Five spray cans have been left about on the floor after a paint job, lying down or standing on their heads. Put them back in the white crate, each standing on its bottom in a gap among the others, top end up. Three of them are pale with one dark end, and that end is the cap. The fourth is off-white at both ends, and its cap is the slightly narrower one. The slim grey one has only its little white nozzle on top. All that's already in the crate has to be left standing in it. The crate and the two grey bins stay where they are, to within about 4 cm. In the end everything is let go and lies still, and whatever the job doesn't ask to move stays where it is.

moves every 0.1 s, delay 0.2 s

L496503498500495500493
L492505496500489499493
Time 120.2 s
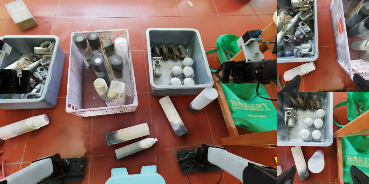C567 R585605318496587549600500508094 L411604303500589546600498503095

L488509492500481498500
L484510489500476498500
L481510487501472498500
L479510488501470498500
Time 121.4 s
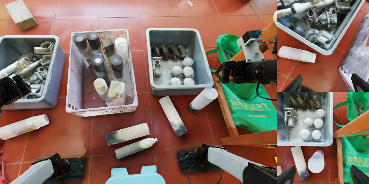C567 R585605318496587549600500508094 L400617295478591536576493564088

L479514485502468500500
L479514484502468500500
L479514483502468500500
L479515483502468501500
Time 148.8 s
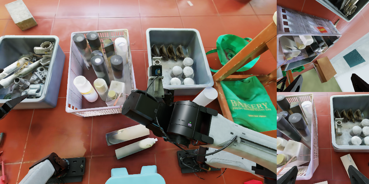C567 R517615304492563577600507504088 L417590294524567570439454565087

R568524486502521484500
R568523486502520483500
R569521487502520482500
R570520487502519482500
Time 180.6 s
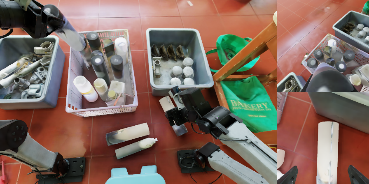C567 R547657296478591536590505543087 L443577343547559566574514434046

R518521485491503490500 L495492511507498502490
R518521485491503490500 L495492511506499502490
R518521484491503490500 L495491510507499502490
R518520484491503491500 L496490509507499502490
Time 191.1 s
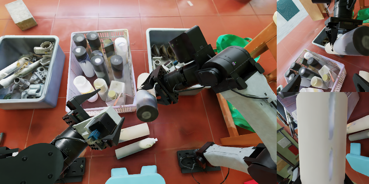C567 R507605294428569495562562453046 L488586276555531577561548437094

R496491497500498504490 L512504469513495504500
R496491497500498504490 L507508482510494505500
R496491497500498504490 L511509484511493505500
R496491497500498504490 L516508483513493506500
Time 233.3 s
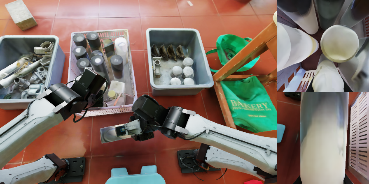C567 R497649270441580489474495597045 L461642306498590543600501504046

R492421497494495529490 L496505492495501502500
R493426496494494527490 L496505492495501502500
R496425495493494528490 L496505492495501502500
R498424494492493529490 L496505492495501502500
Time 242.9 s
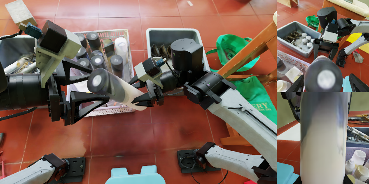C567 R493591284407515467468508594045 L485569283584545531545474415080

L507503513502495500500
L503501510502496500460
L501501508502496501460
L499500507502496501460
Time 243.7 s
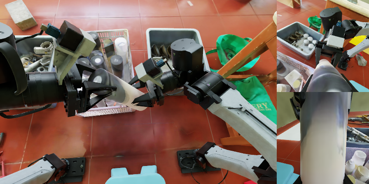C567 R493591284407515466467508594045 L488570286583544534548475416046

R499501502499501499540 L501489504504499497490
R499502502499501499537 L501484503506499496490
R500506501498500499505 L501478501508500494490
R500508501497500498500 L501473500510500493490
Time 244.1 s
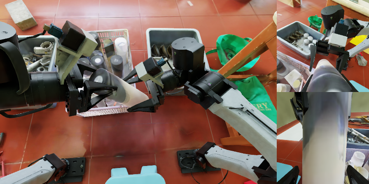C567 R493589284407514467467505594086 L488571286583545534548474416046

R500509501497500498500 L501468500511500491490
R509507504497500498500 L500469500511500492490
R519506507497500498500 L499471500510500492490
R526505508496500498500 L488475508511496496490
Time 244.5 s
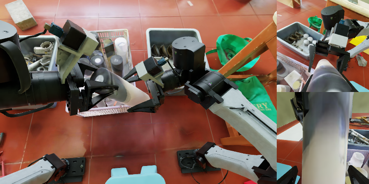C567 R493589285407514467467505594087 L489570287583544534548475416046

R528506504496498498500 L477478517512492500490
R523508499495496498500 L466475524513488503490
R518509496494495498500 L460473528514486505490
R512512495493495497500 L462474525514487506490
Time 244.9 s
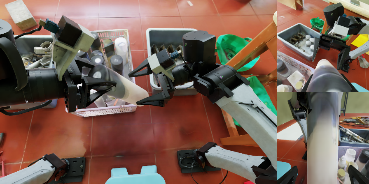C567 R501587290405514471471502596087 L485569291580544540553477418046

R508515497492496497500 L459482517511487509490
R507516498491497497500 L455488510509486512490
R506515498491497498500 L457490506507487511490
R504512498492497498500 L456496501505488513490
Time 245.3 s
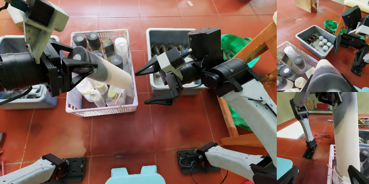C567 R505586289406515470470501595087 L473566298570547554566487426046

R501512498492497498500 L455502498503488514490
R500512499492498498500 L459504496502489514490
R500512499492498498500 L462507496500490514490
R500512499492498498500 L466506495501492512490
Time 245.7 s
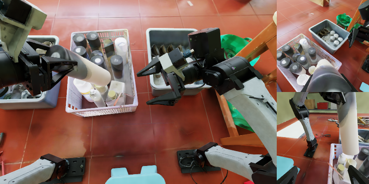C567 R506587289406516469469501595087 L461568299556556561576494436046

R500512499492498498500 L470505497501493511490
R500511500492498499500 L474504498502494510490
R500511500492498499500 L480502498502496508490
R500511500492498499500 L483501499502497507490
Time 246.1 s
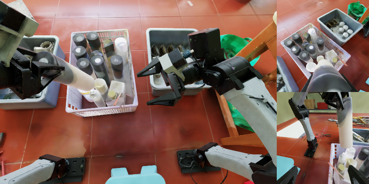C567 R506587289406516469469502595087 L453572298545565562581499442046

R499511500492498499500 L485500500503497506490
R499511500492498499500 L487500501503497505490
R499511500492498499500 L488501502503497505490
R499511500492498498500 L487501501502497505490
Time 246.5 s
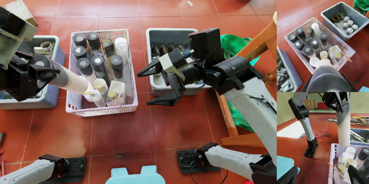C567 R506587289406516469469501595087 L450575298540568561583501444046

R499512500492498498500 L487499500503497505490
R500512500492498498500 L489497500504498504490
R500512499492498498500 L492496500504499503490
R499512499492498498500 L493494500504499503490
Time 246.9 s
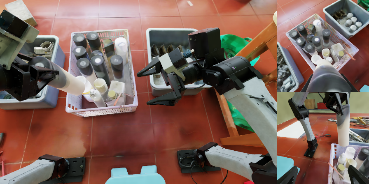C567 R506587289406516469469501595087 L448577298537571560584503446046

R499511500492498499500 L493492499505499502490
R499511500492498499500 L494491499505499502490
R499511500492498499500 L494491500505500502490
R499511500492498498500 L494491500505500502490
R499512500492498498500 L494491500505500502490
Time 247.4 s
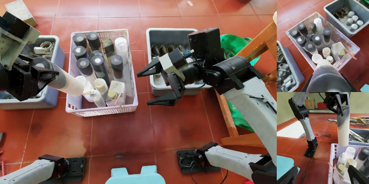C567 R506587289406516469469501595087 L448578298536571560584503446046

R499511500492498498500 L495490500505500502490
R500512500492498498500 L496490500506500501490
R500512500492498499500 L496491500505500501490
R499512500492498499500 L497492500505499501490
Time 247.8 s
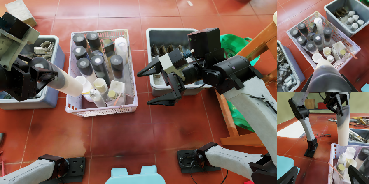C567 R506587289406516469469501595087 L447578298536571560584504446046

R499512500492498499500 L497491500505499501490
R499512500492498498500 L497492500505499501490
R500512499491498498500 L497491500505499500490
R500512499491498498500 L498491500505500500490
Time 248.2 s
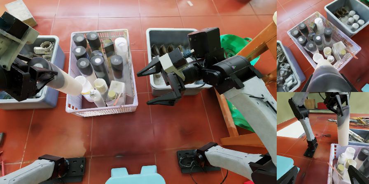C567 R506586289406516469469501595087 L447578298535572560584504446046

R500512499491498498500 L498491500505500500490
R499512500492498499500 L498491500505500500490
R499511500492498499500 L498491500505500500490
R499511500492498499500 L498491500505500500490
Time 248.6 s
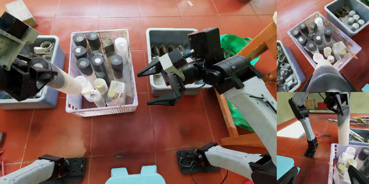C567 R506587289406516469469502595087 L447578298535572560584504446046

R499512500492498498500 L498491500505500500490
R499512500492498498500 L498491500505500500490
R499512500491498498500 L499492500504500500490
R499512499491498499500 L500494500503500500490
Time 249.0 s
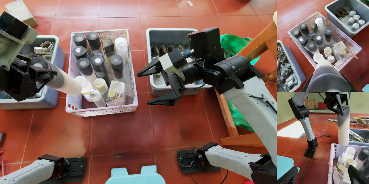C567 R506587289406516469469501595087 L446577298535571561584505446046

R500511499492498499500 L500496501
R500511499492498499500 L500496501
R500512499492498498500 L500496501
R500512499491498498500 L500496501
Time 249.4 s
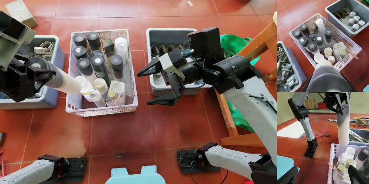C567 R506586289406516469469501595087 L446577298535570562584506446046

R500512499491498498500 L500496501
R500512499492499498500 L500496501
R499511500492499499500 L500496501
R499511500492498499500 L500497500
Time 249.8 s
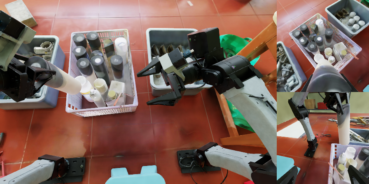C567 R506587289406516469469502595087 L446576298535570562584506446046

R500512499492498498500 L500498500
R500513498491498498500
R500513499491498498500
R500512499492498498500
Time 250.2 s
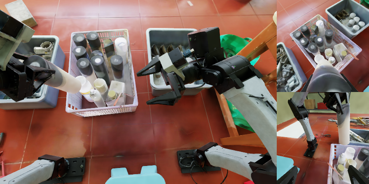C567 R506586289406516469469501595087 L446576298535569563584506446046

R500512499492498498500
R500512499492498498500 L500514496496501500490
R499511499492499499500 L500528492491503499490
R499511500492499499500 L501542495488503500490
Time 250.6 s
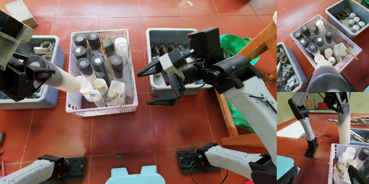C567 R506587289406516469469501595087 L446576298535569563584506446046

R499512500492499499500 L503549501487503500490
R500512498492498498500 L506545506490502500490
R501513497491498498500 L506544509492502500490
R501513497491498498500 L506542509494501500490
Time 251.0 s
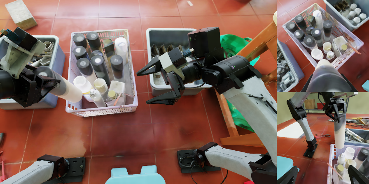C567 R505586290406515469469501595087 L446589297534577554584502445046

R501512498492498498500 L506539507495501501490
R500512498492498498500 L506541506495501501490
R500512498492498498500 L505543506495500501490
R500511498492498498500 L503542505495500501490
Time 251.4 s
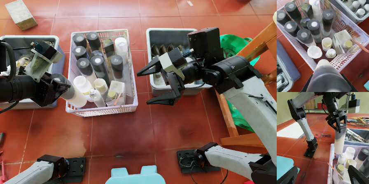C567 R506587289406516469469502595087 L447602300534580549583500444046

R500511498492498498500 L503543504495500501490
R500511498492498498500 L503544503496499500490
R500511499492498499500 L503539501496499500490
R500511499492498499500 L502539499497499500490
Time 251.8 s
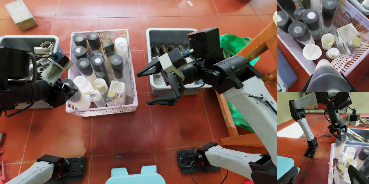C567 R506587289406516469469502595087 L447613302533583546583499444046

R500511499492498499500 L502539499
R500511499493498499500 L502540498
R500511499493498499500 L502538497
R500511499493498499500 L502529499
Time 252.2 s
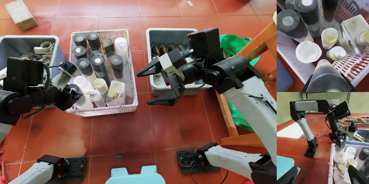C567 R506587289406516469469502595087 L447627302532584545583499444046

R500511499492498499500 L502523499
R500511499493498499500 L502515497
R500511499493498499500 L501510496
R500511499492498499500 L501508494497499499514
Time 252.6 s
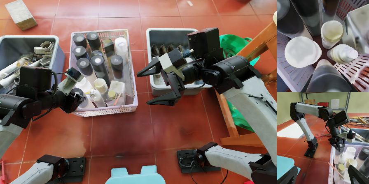C567 R506587289406516469469502595087 L448634303532583546583499444046

R500511499493498499500 L501508493496499499514
R500511499493498499500 L501509492495499499513
R500511499493498499500 L500513489493499500500
R500511499493498499500 L500516487491499500500
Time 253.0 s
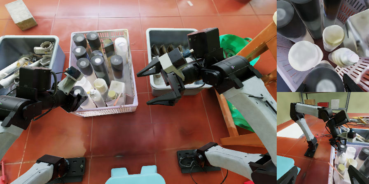C567 R506587289406516469469502595087 L448632305533580550583501444059

R500511499492498499500 L500516486491499500500
R500511499493499498500 L497505482491499500500
R500511500493499498500 L495494479490499500500
R500510500494500498500 L491478474490499500500
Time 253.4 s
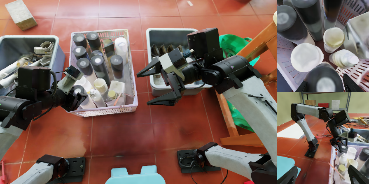C567 R506587289407515468468503595087 L448632305533580551583502444059

R500509500494500498500 L489468470490500500500
R500509500495500498500 L486471463489500500500
R500508500495499499500 L485478457486501500500
R500508500495500499500 L486489455484502500529
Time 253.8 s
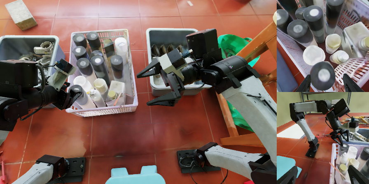C567 R506587289407515467468504595087 L446619304532577555584504445059

R500508500495500499500 L488495456484502500529
R500508500496500498500 L494507463484503500515
R500505500496500499500 L499514470485503499500
R500505500497500499500 L502518477485502499500
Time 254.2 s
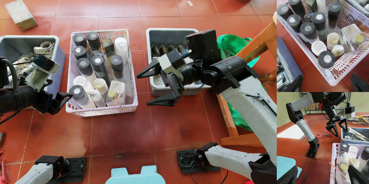C567 R506588289407515467468505595087 L440607297531578555584505446087

R500505500497500499500 L502517481487501499500
R500505500497500499500 L502516484488501499500
R500505500497500499500 L502515485489501499500
R500505500497500499500 L502515485489501499500
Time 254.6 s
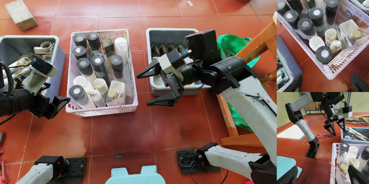C567 R506588289407515467468505595087 L440608295531579552583503445087

R500505500497499499500 L502515485489501499500
R500505500497500499500 L502515485489501499500
R500504500497500499500 L502515485489501498500
R500504500497500499500 L502515485489500498500
R500503500 L502515485489500498500
R500503500 L502515486489500499500
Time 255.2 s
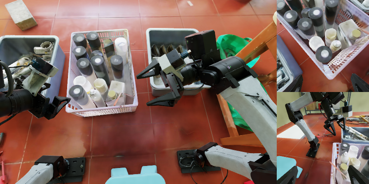C567 R506589289407515467468506594087 L440608295532579552583504444087

R500503500 L502515486489500499500
R500503500 L502515486489500499500
R500503500 L501515486489500499500
R500503500 L501515486489500499500
R500503500 L501514487489500499500
R500503500 L502513488490500499500
R500503500 L502513489490500499500
L502512489491500498500
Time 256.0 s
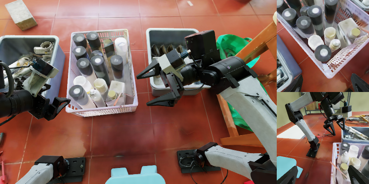C567 R506589289407515467468507594087 L440608294532580551583503444087

L501512490491500499500
L501512490491500499500
L502512490491500499500
L502512490491500499500
L502512490491500499500
L501511490491500499500
L501512490491500499500
L501510491493500499500
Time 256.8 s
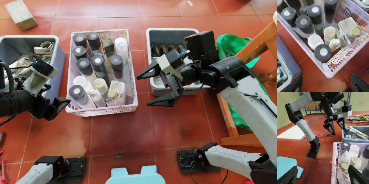C567 R506589289407515467468508594087 L440609293532581549583502444087

L501508492494500499500
L502507492494500499500
L502507492494500499500
L501508492494500499500
L501507493495500499500
L501507493495500499500
L502507493495500499500
L501507493495500499500
L501507493495500499500
L501507493495500499500
L502507493495500499500
L502507493495500499500
L501507493495500499500
L501507494495500499500
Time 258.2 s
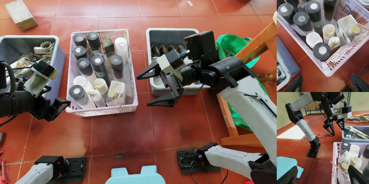C567 R506589289407515467468509594088 L440610293531582548583501444087

L501506494495500499500
L501506494495500499500
L501506495496500499500
L501506495496500499500
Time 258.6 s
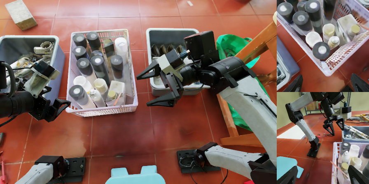C567 R506589289407515467468509594088 L440610292531582547583500444087

L502505495496500499500
L502506495496500499500
L502506495496500499500
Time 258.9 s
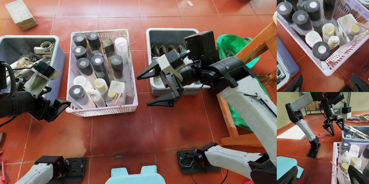C567 R506589289407515467468509594088 L440610292531582547583500444087

done
